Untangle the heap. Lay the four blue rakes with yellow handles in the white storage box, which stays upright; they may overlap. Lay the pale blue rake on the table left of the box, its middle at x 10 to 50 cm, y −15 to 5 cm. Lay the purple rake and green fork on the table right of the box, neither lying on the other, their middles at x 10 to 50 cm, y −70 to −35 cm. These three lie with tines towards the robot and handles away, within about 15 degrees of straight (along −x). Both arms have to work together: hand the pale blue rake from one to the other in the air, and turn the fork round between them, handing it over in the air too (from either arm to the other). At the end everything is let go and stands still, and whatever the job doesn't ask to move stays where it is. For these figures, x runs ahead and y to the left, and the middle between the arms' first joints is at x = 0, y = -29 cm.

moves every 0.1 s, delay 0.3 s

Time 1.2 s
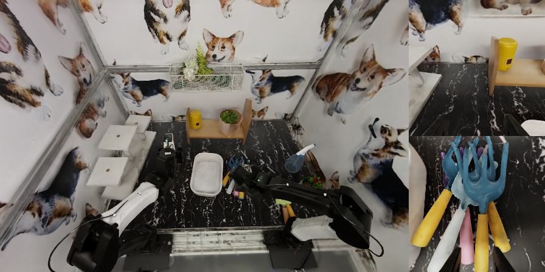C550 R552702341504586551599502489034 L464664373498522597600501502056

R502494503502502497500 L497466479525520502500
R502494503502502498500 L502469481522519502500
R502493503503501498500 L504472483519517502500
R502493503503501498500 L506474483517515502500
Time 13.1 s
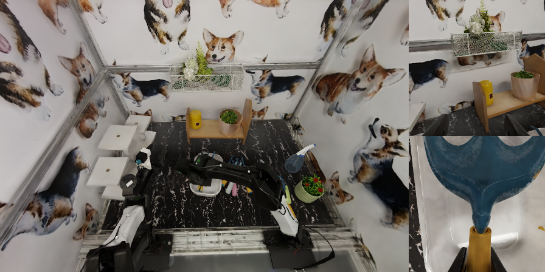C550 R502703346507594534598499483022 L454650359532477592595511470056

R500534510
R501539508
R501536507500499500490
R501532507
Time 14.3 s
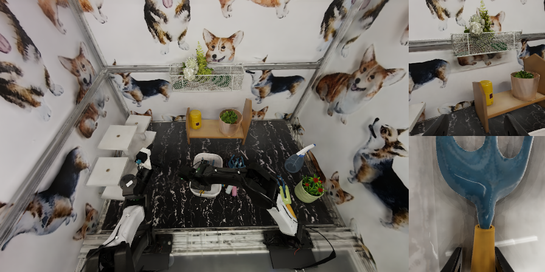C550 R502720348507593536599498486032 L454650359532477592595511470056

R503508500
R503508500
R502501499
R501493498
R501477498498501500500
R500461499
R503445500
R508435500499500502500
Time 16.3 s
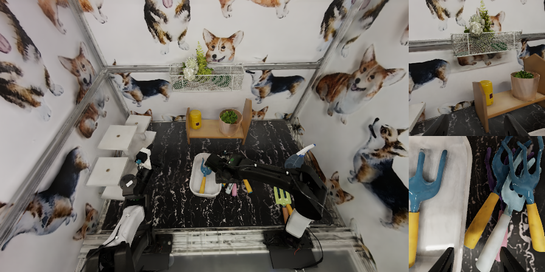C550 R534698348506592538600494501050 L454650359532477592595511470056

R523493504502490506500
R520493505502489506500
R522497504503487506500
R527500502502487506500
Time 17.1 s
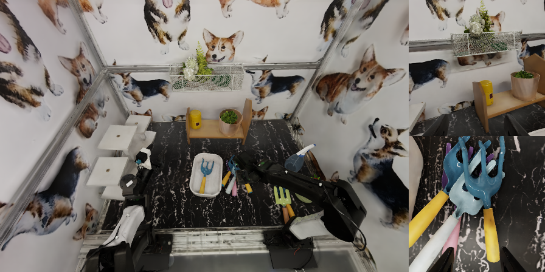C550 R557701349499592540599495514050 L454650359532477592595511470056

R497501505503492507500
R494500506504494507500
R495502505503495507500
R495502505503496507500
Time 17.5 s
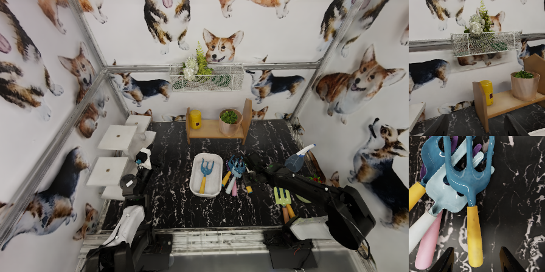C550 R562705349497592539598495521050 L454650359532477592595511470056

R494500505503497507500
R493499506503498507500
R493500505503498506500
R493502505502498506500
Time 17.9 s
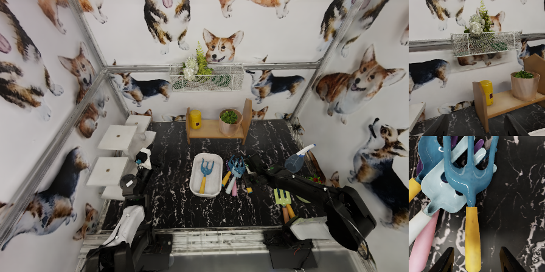C550 R563708349495592539597495523050 L454650359532477592595511470056

R494501504502498506500
R494499504501498506500
R493498504501498505500
R493497503501499505500
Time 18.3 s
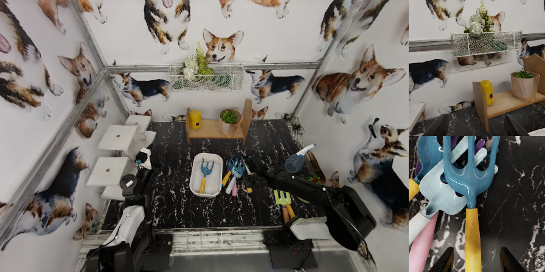C550 R562709349494591540597496523050 L454650359532477592595511470056

R493497503501499505500
R493497503501499505500
R494497503501499505500
R494497503501499505500
R494497503501499505500
R494497503501499505500
R494497502501499505500
R495497502501499504500
R496498501500499503500
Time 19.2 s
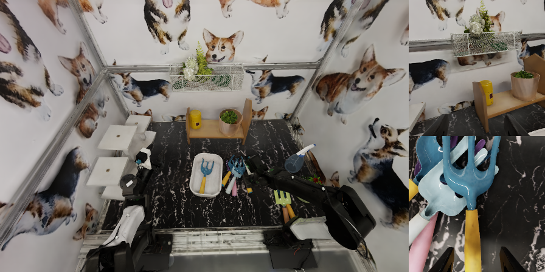C550 R562709349493591541597497524050 L454650359532477592595511470056

R497498501
R498497501
R498497501
R498497501
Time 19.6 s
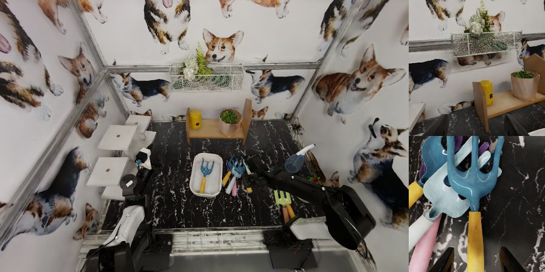C550 R561709350492591541597498524050 L454650359532477592595511470056

R498497501
R498497501
R498498501
R498497501
R499497501
R499497502
R499497502
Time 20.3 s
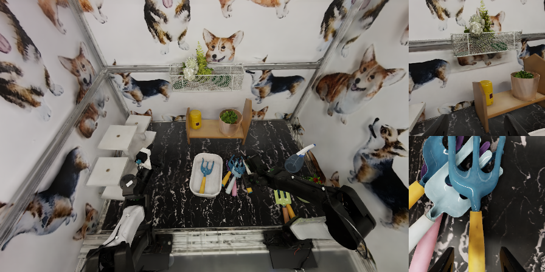C550 R561709349491591540597499524050 L454650359532477592595511470056

R499497502
R499497501
R498500502498499501494
R497502502495499500494
R496509507492498499495
R495512511491498499500
R495517510493498499500
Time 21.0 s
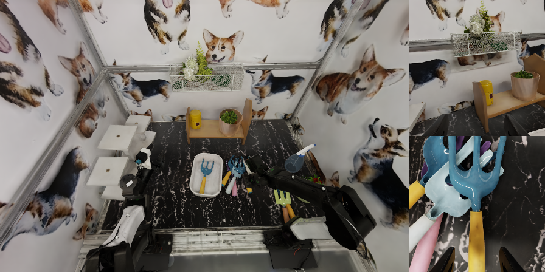C550 R561710349490592539597500524045 L454650359532477592595511470056

R496520506495498500500
R496519503498498500500
R497518503
R499517501500499501500
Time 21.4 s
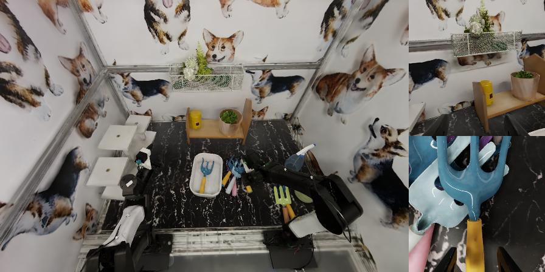C550 R561716352493595530597499525044 L454650359532477592595511470056

R500517498
R500514499499500500500
R500511499
R500509498498500500460
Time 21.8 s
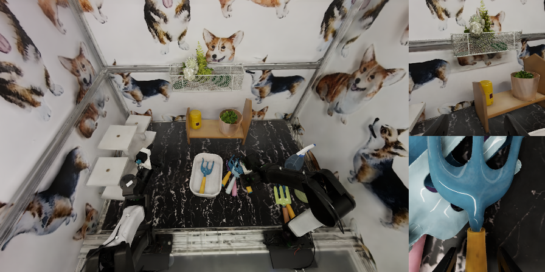C550 R560721352492595530597500526044 L454650359532477592595511470056

R501509496497500499460
R502509494497500499478
R503509493496500499481
R503509493496500498481
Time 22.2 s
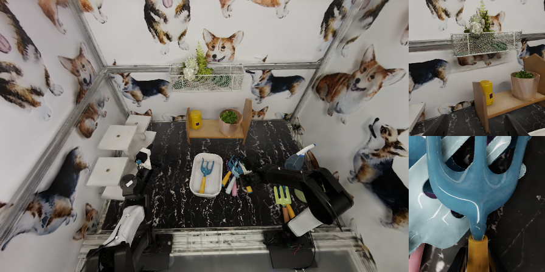C550 R560722354491594532597501526021 L454650359532477592595511470056

R503509493496500498481
R503509493496500499490
R503509493497500499490
R503506493496500498490
R504503492496500498490
R504496492495500498490
R504489491495500497490
R504475492495500498490
R504463492496500498490
R501451495
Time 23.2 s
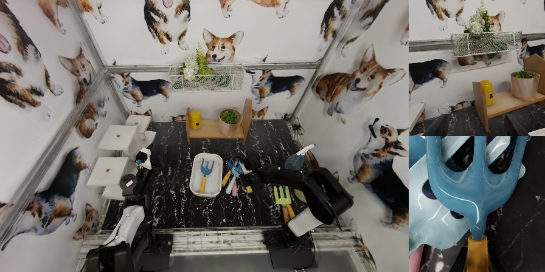C550 R560721353491595531596500526021 L454650359532477592595511470056

R499444497
R490449495499502499490
R481456491498504499490
R470471487498507499490
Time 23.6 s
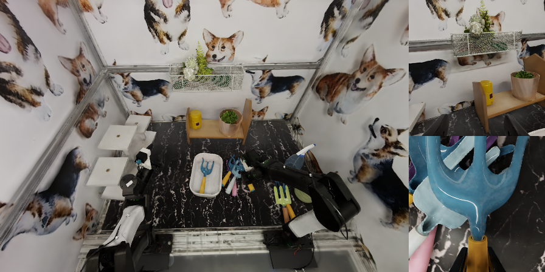C550 R560709353492595530597500526021 L454650359532477592595511470056

R464481487499509498490
R465490490500512498490
R466495493500514497490
R465495496502515498490
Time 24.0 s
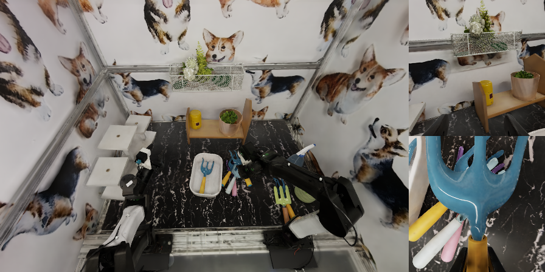C550 R548697351491595530597502525021 L454650359532477592595511470056

R462493497504515499490
R473493499504513499490
R474493499504513499490
R471493500504514498490
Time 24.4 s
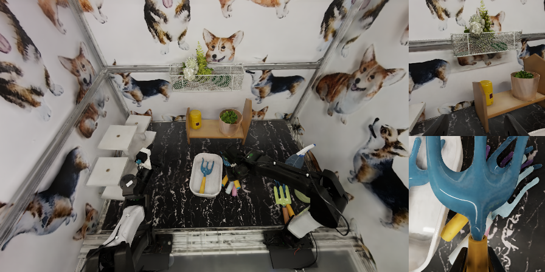C550 R537697348494595530598501518021 L454650359532477592595511470056

R463494499505513498490
R471495498504511498490
R476498497504511498490
R480499499504512497490
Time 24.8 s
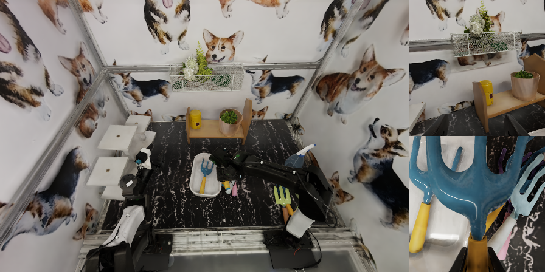C550 R525696348496594533600501510021 L454650359532477592595511470056

R477500500504511497490
R480500498504508497490
R488503498504507497490
R493504500504507497490
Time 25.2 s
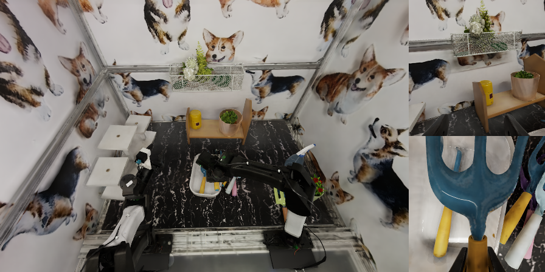C550 R515697347498594534600501502021 L454650359532477592595511470056

R494505501504506497490
R494505501504505497490
R495503501504504498490
R496502501504503498490
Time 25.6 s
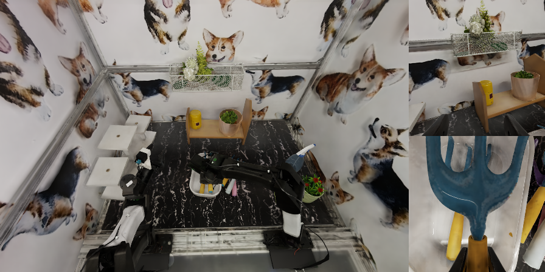C550 R511700346501594535600500498021 L454650359532477592595511470056

R497503503504503499490
R497505503504502499490
R497505503504502499490
R499505502503502498490
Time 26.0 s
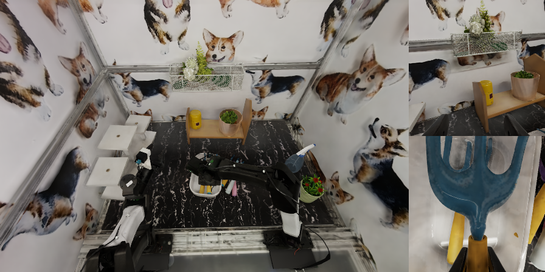C550 R510702345502594535600500496021 L454650359532477592595511470056

R501505501503502497490
R502504500503501496490
R503503500503501497490
R503503500503501497490
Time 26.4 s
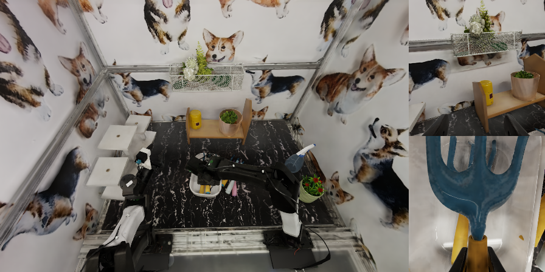C550 R509702346501593535600501495021 L454650359532477592595511470056

R503503500503501497490
R503502500503501496490
R503502500502501496490
R503502500502501496490
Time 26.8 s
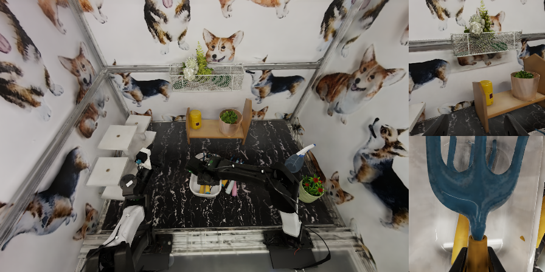C550 R509702346500593536600502495021 L454650359532477592595511470056

R503502499502501496490
R503502499503501496490
R503501500503501496490
R503502500502501496490
R503502500502501496490
R503501500502501496490
R503501500502501497490
R503501499503501497490
R503501499503501497490
R503501500502501497490
R503501499502501496490
R503501500503501497490
R503501500503501497490
R503501499502501496490
R503501500502501496490
R503501500502501497490
R503504503503500497490
R502506506504499497490
R504516509504498496490
R506525511504497495490
R507536509503497494490
R507542508503498494490
R507539506503499495490
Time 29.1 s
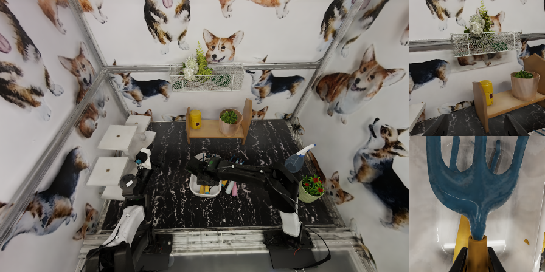C550 R508705346499593537600502498021 L454650359532477592595511470056

R506535505503500496490
R504524504503500497490
R503517504503500497490
R504513502502500497514
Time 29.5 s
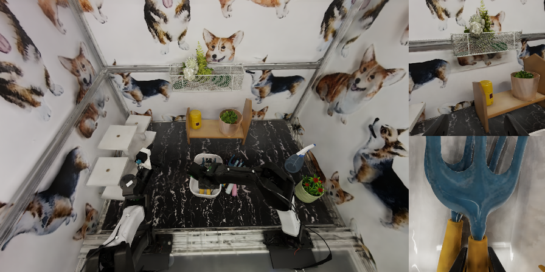C550 R510718347502593536600498499021 L454650359532477592595511470056

R506512501501500496511
R507511500501500495509
R506509500501500496500
R506508500501500496500
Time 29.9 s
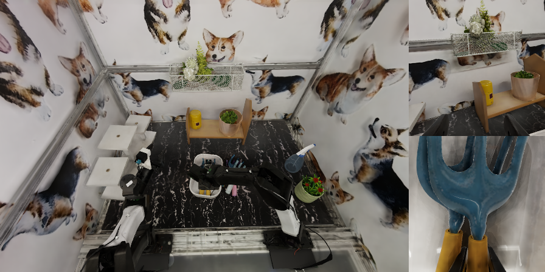C550 R510720348501593538600499499031 L454650359532477592595511470056

R506508500501500496500
R506507500501500496500
R506507500501500496500
R505500500500500497500
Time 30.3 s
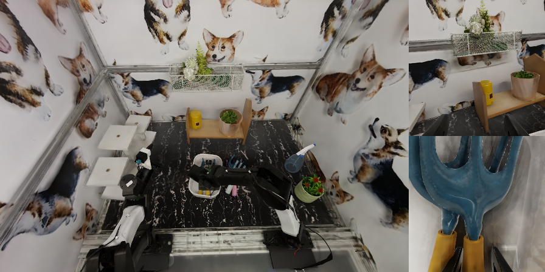C550 R510720348501593538600499499031 L454650359532477592595511470056

R504493500
R502478500500500498500
R501464500500500499500
R503449501501501500500
R507439500501503500500
R518441500501506499509
R528449499500510498509
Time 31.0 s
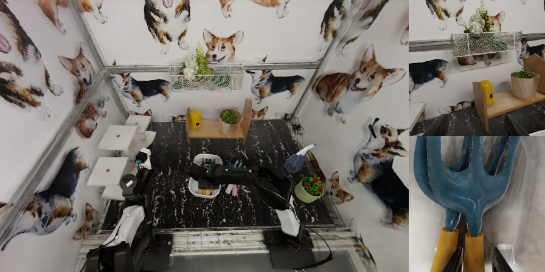C550 R509715348501593537600499499031 L454650359532477592595511470056

R543467499499516497506
R552478499499520496500
R541487498500516497500
R544494497500517497500
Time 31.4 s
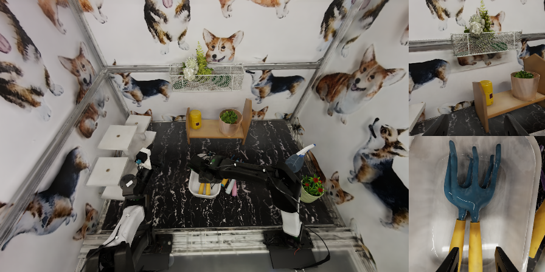C550 R513700349501593538600501494039 L454650359532477592595511470056

R546499497501518496500
R544500498501517497500
R541499501502517497500
R536499501503515498500
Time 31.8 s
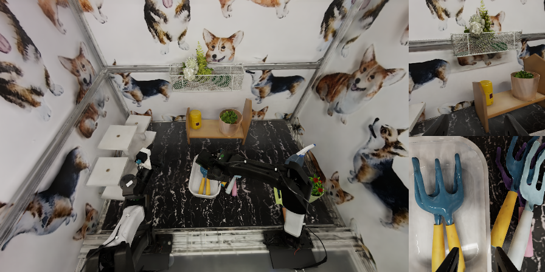C550 R524698349508593535598500478039 L454650359532477592595511470056

R532501501503514497500
R526500501503512497500
R521499502503510498500
R519499501503508498500
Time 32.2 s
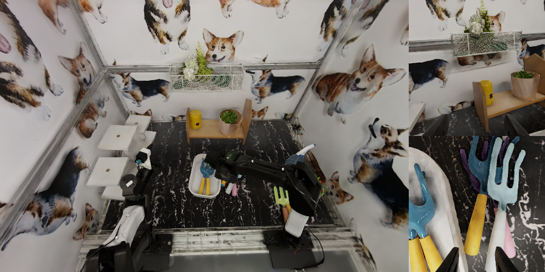C550 R535700349514594533593499464039 L454650359532477592595511470056

R519499501504507498500
R517498501504507498500
R515498502504506498500
R513499502503505498500
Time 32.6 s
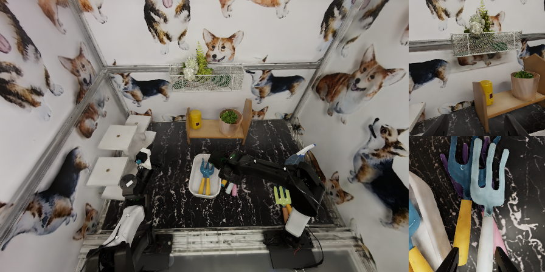C550 R539702349516593532591499458039 L454650359532477592595511470056

R513501502503505498500
R511500501503504498500
R510498501503504498500
R508495501503503498500
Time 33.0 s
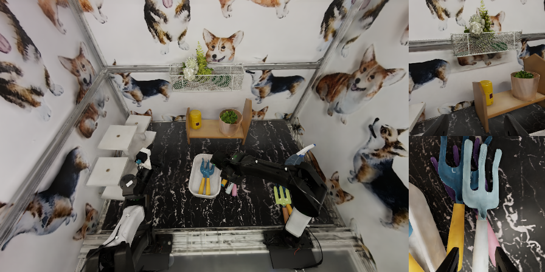C550 R541703350517593532589499455039 L454650359532477592595511470056

R508495501503503498500
R508495501503503497500
R508495501503503497500
R508495501503502497500
